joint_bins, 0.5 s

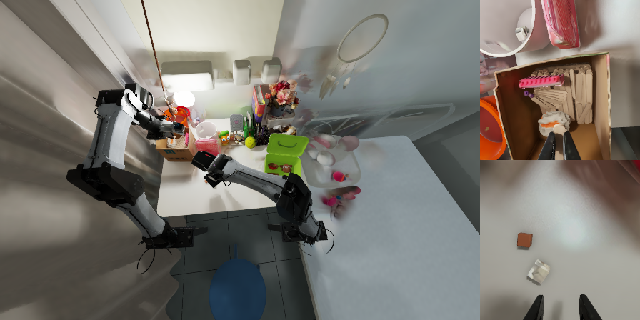R joints 59 126 106 -56 3 16, 260 99 73, 17 18 -97, 68 -74 -1, 33. L joints 4 120 125 -87 15 102, 425 294 198, 16 -24 -96, -97 14 -19, 9. Camera 51 2 730, 41 -3 -91, -4 -100 2

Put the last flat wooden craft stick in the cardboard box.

140 161 178 107 134 156 86 128 128 129 127 128 128 0
